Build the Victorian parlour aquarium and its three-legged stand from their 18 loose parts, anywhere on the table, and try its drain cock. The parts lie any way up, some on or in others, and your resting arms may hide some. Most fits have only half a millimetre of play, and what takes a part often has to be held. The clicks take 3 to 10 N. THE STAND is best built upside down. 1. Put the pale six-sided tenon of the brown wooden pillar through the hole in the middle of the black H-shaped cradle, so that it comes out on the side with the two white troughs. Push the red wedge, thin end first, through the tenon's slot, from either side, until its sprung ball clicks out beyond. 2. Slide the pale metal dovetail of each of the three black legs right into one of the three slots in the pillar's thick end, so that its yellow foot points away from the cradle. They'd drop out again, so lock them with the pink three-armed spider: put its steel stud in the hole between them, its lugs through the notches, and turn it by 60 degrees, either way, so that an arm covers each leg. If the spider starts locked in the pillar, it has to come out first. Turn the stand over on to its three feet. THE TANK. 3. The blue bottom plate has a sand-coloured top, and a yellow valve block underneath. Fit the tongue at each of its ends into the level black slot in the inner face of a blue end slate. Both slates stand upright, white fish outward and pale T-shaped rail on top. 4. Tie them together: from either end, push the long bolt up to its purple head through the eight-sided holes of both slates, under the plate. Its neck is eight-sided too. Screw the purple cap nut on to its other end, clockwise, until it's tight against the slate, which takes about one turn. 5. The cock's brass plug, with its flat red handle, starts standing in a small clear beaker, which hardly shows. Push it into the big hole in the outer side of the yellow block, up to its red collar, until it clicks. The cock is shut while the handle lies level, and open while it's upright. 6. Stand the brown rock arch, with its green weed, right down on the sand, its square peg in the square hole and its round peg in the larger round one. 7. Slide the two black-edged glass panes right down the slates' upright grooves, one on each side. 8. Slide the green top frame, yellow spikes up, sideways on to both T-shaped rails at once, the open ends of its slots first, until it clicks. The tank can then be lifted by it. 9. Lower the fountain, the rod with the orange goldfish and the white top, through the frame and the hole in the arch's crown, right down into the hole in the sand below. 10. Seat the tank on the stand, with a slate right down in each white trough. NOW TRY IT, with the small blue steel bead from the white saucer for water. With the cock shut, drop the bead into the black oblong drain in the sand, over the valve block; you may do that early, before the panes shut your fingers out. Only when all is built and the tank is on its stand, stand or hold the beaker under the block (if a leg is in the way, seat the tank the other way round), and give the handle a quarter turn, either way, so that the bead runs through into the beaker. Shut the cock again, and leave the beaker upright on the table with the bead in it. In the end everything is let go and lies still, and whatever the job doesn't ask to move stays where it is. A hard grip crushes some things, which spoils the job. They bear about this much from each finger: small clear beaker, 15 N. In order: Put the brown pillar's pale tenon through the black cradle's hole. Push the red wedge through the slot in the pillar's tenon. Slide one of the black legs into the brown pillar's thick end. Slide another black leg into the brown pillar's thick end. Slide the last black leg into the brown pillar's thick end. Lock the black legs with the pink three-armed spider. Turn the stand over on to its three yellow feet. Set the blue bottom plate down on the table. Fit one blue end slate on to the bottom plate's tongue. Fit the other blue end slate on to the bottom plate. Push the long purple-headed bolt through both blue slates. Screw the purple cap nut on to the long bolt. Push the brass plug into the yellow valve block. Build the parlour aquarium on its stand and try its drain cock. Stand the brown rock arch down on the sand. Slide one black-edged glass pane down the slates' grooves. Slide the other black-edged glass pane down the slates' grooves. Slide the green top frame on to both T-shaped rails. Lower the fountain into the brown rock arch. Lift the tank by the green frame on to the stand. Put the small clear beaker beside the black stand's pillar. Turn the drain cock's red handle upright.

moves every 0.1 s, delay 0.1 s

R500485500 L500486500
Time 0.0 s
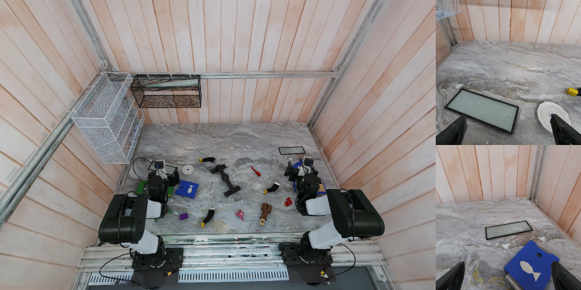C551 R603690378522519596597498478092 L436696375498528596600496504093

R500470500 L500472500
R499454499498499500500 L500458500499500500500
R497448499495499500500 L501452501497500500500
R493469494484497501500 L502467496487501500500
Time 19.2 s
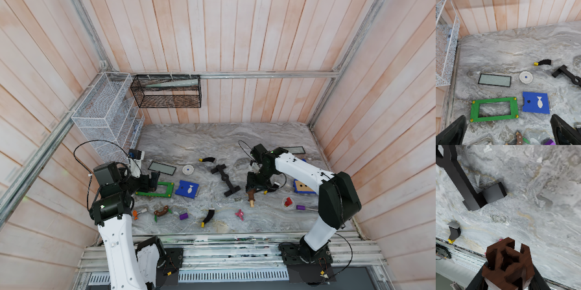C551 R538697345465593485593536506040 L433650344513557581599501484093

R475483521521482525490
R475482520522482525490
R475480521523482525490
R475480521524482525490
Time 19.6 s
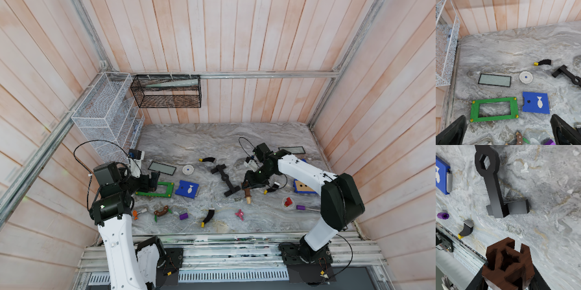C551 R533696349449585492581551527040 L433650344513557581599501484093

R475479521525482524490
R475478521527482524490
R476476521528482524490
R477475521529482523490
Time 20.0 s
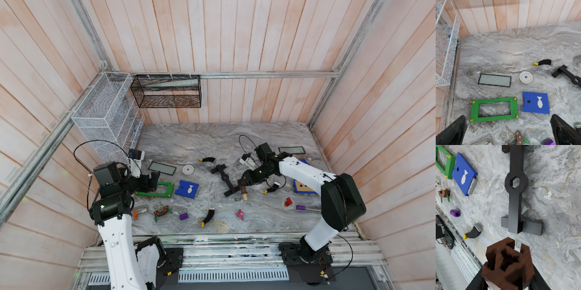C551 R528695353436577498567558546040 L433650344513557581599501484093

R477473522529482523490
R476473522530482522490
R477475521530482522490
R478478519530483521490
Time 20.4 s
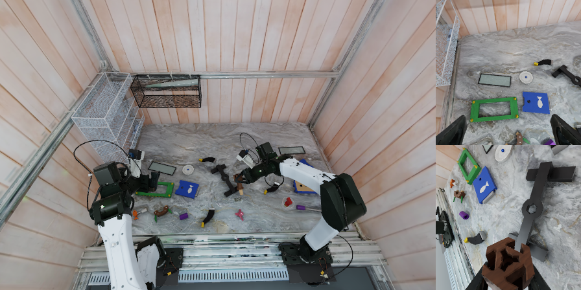C551 R523690358425566503550554567040 L433650344513557581599501484093

R479480518530483520490
R480482518530483519490
R480483519530484519490
R481482518530484518490
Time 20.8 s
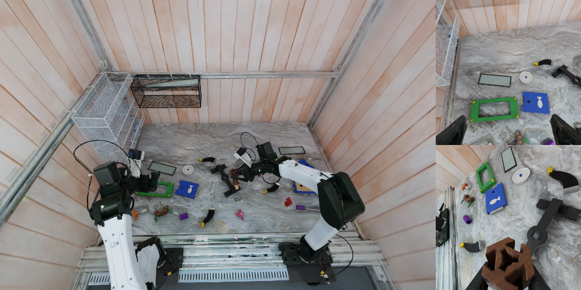C551 R518688362416554506534543584040 L433650344513557581599501484093

R481482517531484518490
R482481516532484518490
R483480516533485517490
R484482514532486516490
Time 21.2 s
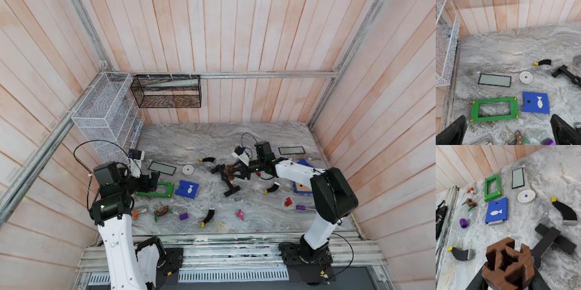C551 R513686366410542506519526595040 L433650344513557581599501484093

R486484513530487515490
R489486510525489513490
R492490506519491510490
R495493504515493509490
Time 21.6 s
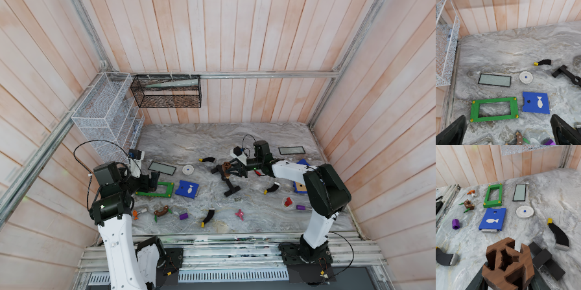C551 R510686369406534506510510599040 L433650344513557581599501484093

R496496503512494507490
R497500503510495506490
R498501501509496506490
R499499501508496505490
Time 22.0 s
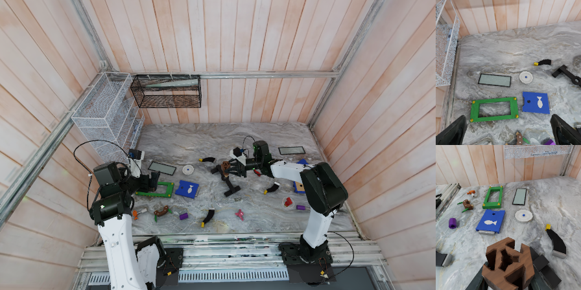C551 R509687370405531505507505600040 L433650344513557581599501484093

R499496500507496505490
R499494501507497505490
R499494501507497505490
R499494501506497505490
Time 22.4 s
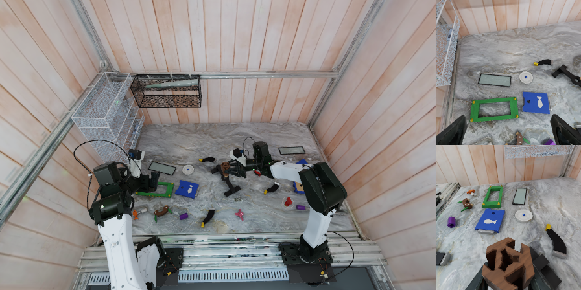C551 R509687370405531505507504600040 L433650344513557581599501484093

R499495500506497504490
R499495500505497504490
R500496500505497504490
R500495500505497504490
R500495500505497504490
R499495500505497504490
R499495500505497504490
R500495500505497504490
R500496500505497504490
R499496500505497504490
R499495500505497504490
R500495500505497504490
R500495500505497504490
R499495500505497504490
R499496500505497504490
R500496500505497504490
R500495500505497504490
R499495500505497504490
R499495500505497504490
R499496500505497504490
R500495500505497504490
R500495500505497504490
R499495500505497504490
R500495500505497504490
R500495500505497504490
R499495500505497504490
R499496500505497504490
R500495500505497504490
R499495500505497504490
R499495500505497504490
R500495500505497504490
R500495500505497504490
R499495500505497504490
R499496500505497504490
R499495500505497504490
R500495500505497504490
R500495500505497504490
R500496500505497504490
R499495500505497504490
R499496500505497504490
R499495500505497504490
R499495500505497504490
R500495500505497504490
R500495500505497504490
R499495500505497504490
R499495500505497504490
R499495500505497504490
R500496500505497504490
R500495500505497504490
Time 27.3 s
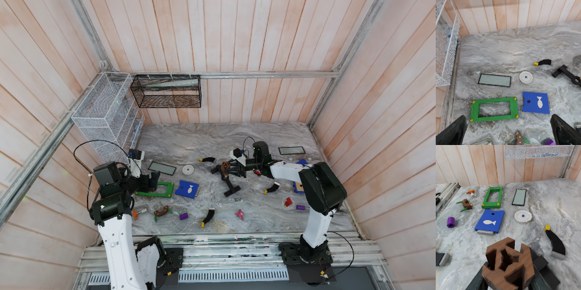C551 R509687370405530505507503600040 L433650344513557581599501484093

R500496500505497504490
R500497501505498504490
R500498501505498503490
R500498501504498503490
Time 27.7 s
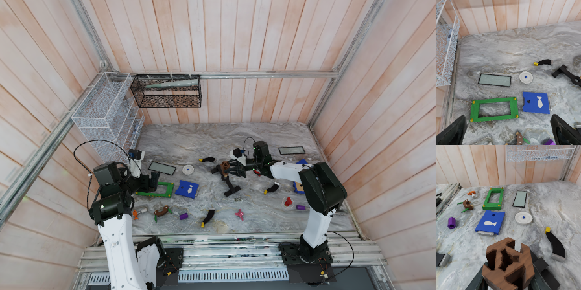C551 R509686370405529505506502600040 L433650344513557581599501484093

R500498501504498503490
R500498501504498503490
R501501501504498503490
R501503501503498504490
R501506500503498504490
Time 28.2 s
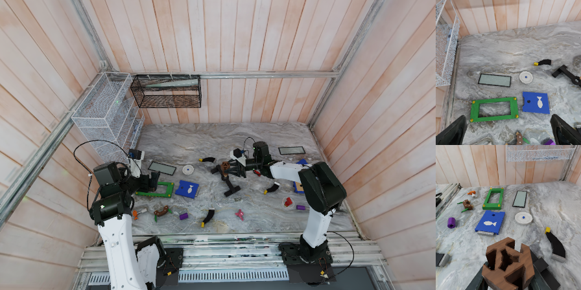C551 R509687370404529505506502600040 L433650344513557581599501484093

R501506500503498503490
R500504501504499503490
R500502502504499503490
R500503502504499503490
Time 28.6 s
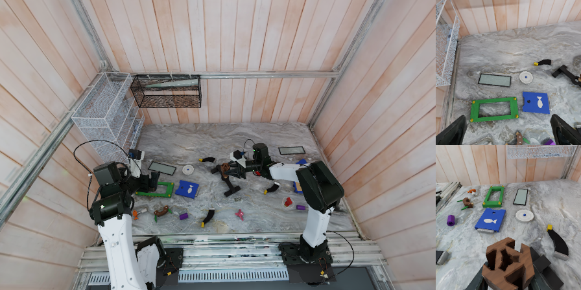C551 R509689369404529505505502600040 L433650344513557581599501484093

R500505501504499503490
R500503501503499503490
R500500501503499503490
R500497502503499503490
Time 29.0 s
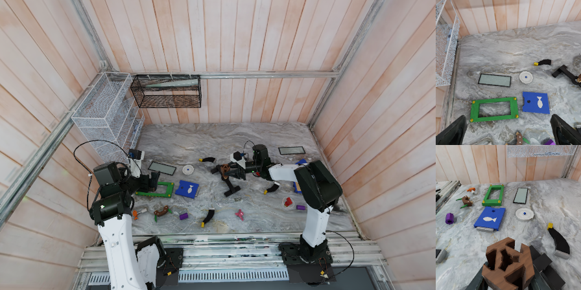C551 R509691369404529505505502600040 L433650344513557581599501484093

R500497501503499503490
R500497501503499503490
R500498501503499503490
R500498501503499503490
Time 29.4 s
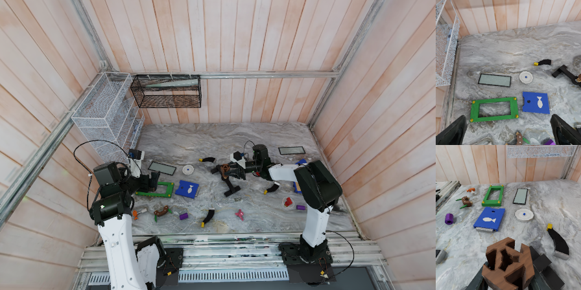C551 R509691369404528505505502600040 L433650344513557581599501484093

R501498501503499503490
R501498501502499502490
R501499501502499502490
R501499501502499502490
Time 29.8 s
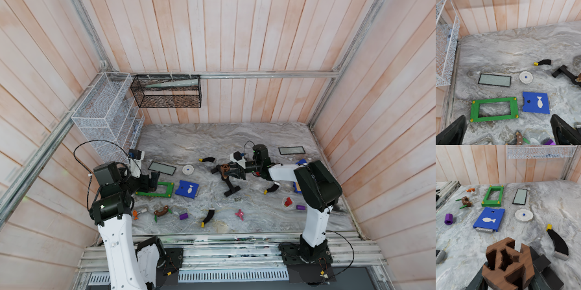C551 R509691370404528505505501600040 L433650344513557581599501484093

R501498501502499502490
R501498501502499502490
R501499501502499502490
R501499501502499502490
R501499501502499502490
R501499501502499502490
R501499501502499502490
R500498501502499502490
R500498500502499502490
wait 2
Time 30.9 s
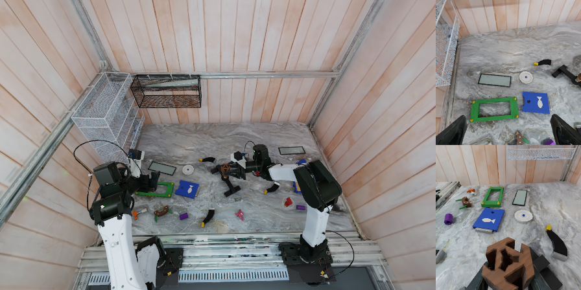C551 R509691370404527505505500600040 L433650344513557581599501484093

hold
hold
hold
hold
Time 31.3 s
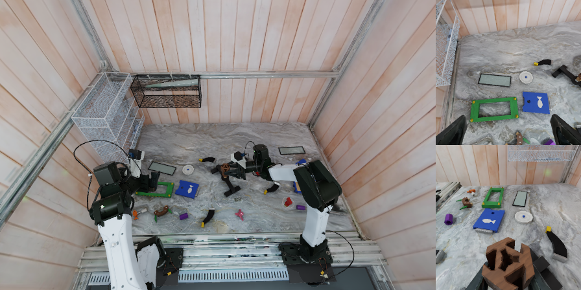C551 R509690370404526505504499600040 L433650344513557581599501484093

hold
R500502500
R500504500
R500505500
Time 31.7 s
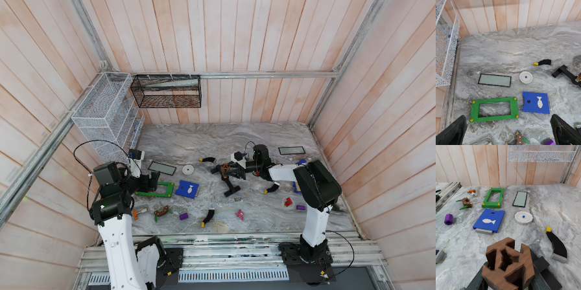C551 R509691370403526504504499600040 L433650344513557581599501484093

R500506500
R500505500
R500504500
R500502501
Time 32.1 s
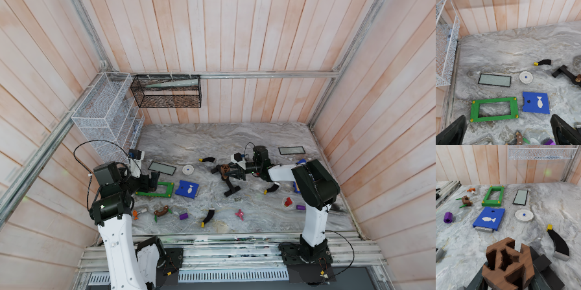C551 R509693370404526504504500600040 L433650344513557581599501484093

hold
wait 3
R500503500
R500507500
R500510500
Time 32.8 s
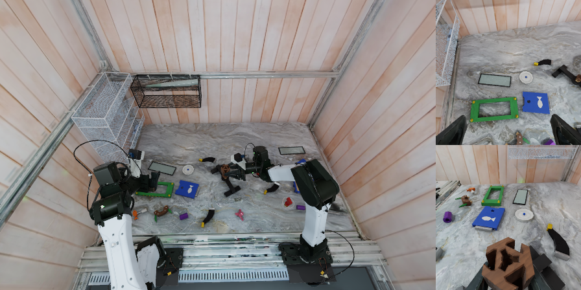C551 R509694370403526504504499600040 L433650344513557581599501484093

R500511500
R500508500
R500507500
R500507500
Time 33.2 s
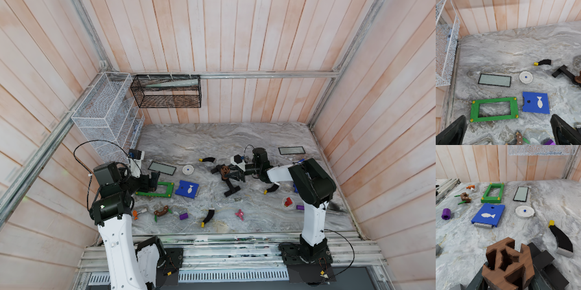C551 R509697370404526504504500600040 L433650344513557581599501484093

R500507500
R500505500
hold
hold
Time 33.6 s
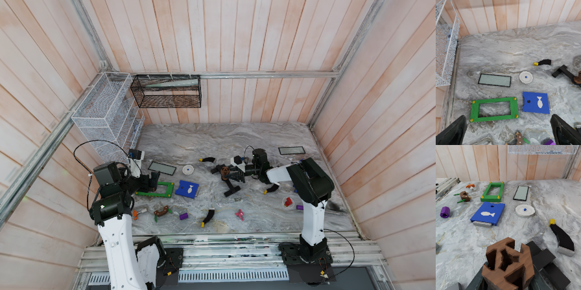C551 R509698370403525504504499600040 L433650344513557581599501484093

R500502500
hold
hold
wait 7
R500502500499500500526
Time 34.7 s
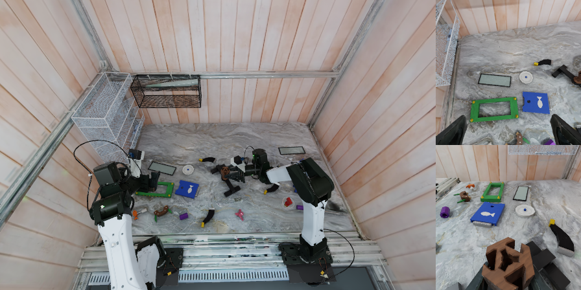C551 R509698370403525504504499600040 L433650344513557581599501484093

R501502500499500500526
R500501500499500500519
R500498500
R500496501
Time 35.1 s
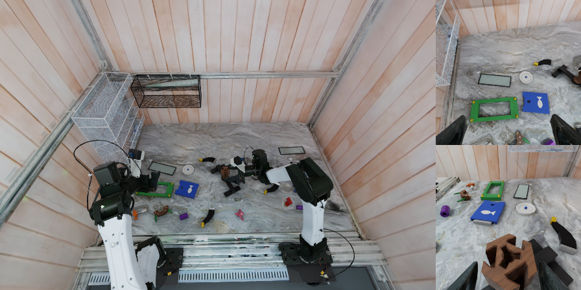C551 R509700369403526504504500600065 L433650344513557581599501484093

R500496501
R500496501
R500496501
R500496501
R500496501
R500496501
R500497501
R500496501
R500497501
R500496500
R500497500
R500497500
R500496500
R500497501
R505495500
R511494500
R518492499
R522490496
R527485494501499500500
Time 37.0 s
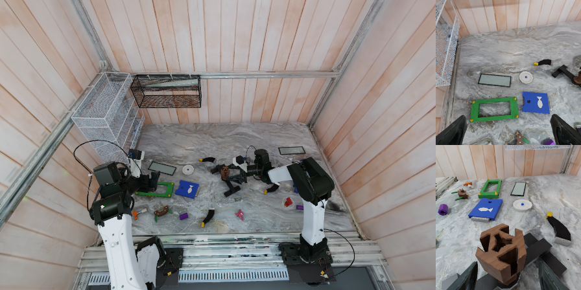C551 R514701371404527506507503600065 L433650344513557581599501484093

R531482493502500499500
R532485492499505495496
R531491492496510492500
R528497492493514489494
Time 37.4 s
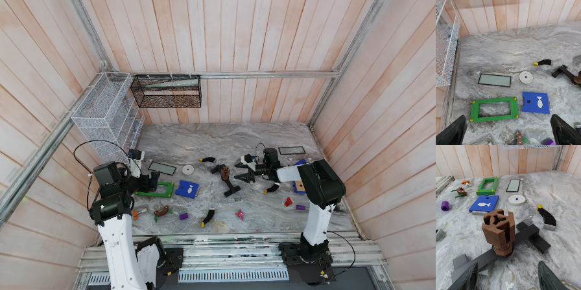C551 R524697370405530512513504599061 L433650344513557581599501484093

R528502496492517486500
R530505499491519485494
R532506500490521484500
R533508500490521484494
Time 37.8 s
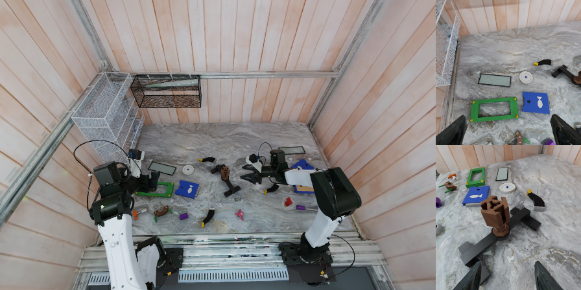C551 R532697369412541523528508596055 L433650344513557581599501484093

R533508499490522484500
R534508499490522484494
R535508498490522483500
R536508499490522483494
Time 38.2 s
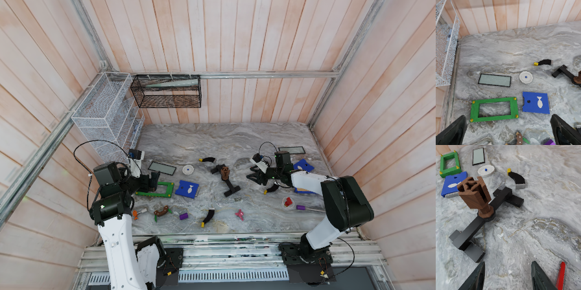C551 R542699370427558536551510586047 L433650344513557581599501484093

R537508498490522483500
R537508498491522483494
R538506498492522482500
R528503499495516487500
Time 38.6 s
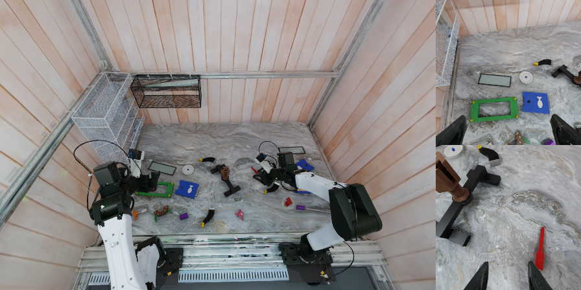C551 R551702369445572543568508573040 L433650344513557581599501484093

R526502501496515488500
R523501503497514489500
R522499504498514489500
R515497507500510491500
